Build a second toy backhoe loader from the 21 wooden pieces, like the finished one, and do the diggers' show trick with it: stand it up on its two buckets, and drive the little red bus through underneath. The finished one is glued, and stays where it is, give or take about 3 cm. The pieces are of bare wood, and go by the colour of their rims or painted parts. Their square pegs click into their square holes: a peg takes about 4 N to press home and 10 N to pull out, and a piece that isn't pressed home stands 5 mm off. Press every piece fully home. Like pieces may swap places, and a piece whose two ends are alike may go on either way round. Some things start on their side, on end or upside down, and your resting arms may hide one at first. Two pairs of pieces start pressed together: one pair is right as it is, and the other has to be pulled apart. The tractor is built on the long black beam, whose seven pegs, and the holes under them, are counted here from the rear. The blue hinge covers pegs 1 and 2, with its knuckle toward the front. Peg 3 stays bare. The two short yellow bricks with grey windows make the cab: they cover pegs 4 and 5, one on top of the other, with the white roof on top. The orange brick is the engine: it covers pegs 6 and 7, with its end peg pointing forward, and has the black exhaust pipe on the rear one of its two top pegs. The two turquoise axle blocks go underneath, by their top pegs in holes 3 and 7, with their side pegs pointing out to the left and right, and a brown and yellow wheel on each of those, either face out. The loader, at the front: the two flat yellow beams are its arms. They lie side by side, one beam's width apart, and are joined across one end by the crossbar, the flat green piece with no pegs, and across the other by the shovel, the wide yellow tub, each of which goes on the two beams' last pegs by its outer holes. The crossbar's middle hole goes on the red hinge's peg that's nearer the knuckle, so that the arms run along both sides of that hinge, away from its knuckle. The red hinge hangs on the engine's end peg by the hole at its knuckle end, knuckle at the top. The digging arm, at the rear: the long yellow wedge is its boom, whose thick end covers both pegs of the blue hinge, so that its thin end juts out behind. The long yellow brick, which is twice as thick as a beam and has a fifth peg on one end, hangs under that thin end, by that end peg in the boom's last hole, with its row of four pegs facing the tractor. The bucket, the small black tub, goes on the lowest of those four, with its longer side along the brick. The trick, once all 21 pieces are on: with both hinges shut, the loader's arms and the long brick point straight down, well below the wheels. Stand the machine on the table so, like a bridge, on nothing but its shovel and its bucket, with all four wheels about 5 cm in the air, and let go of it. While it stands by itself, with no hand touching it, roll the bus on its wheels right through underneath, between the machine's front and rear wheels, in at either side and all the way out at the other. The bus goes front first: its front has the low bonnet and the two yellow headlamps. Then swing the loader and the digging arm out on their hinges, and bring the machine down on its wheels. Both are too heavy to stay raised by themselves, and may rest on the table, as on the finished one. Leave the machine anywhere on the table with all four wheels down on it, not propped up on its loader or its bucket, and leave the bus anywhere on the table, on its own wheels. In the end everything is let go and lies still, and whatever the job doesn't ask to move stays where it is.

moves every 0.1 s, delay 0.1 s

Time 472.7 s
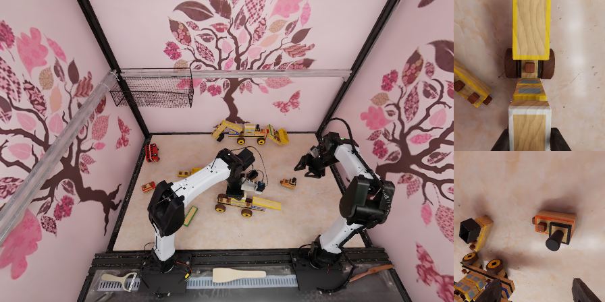C551 R589685370459590515587544476058 L516686341520598495481498402030

R496509502509472492500 L501494498500502495490
R496509503509472492500 L502494498500502495490
R495509503509472492500 L502494498500502495490
R495509503509472492500 L501493498500502495490
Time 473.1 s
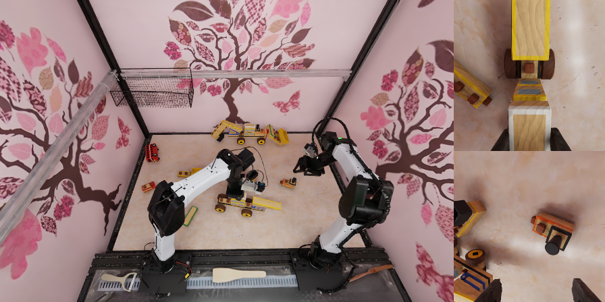C551 R588685370461591514592539503058 L516687341521598494481498402030

R495510503508472492500 L501492498501501496490
R495510503508472492500 L501492498501501497490
R495510504508472492500 L501494498
R495511503508471492500 L500498499
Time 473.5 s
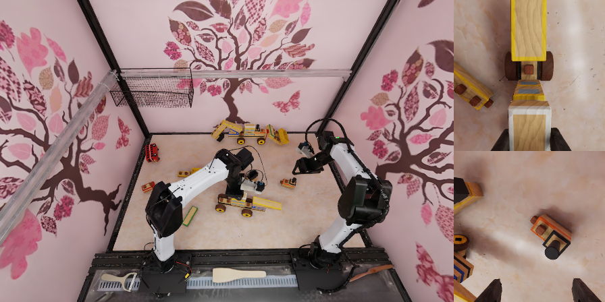C551 R586686370464592513590531530058 L516685340524597495479500402030

R495512503507471492500
R496513504507471492500
R495513504507471492500
R496513504507472492500
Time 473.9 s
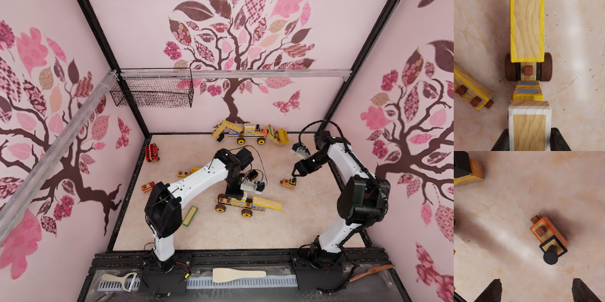C551 R585687370467594511581522555058 L516685340525597494479500402030

R495513505508472492500
R495514505508472492500
R495517505507471492500
R495520503506471492500
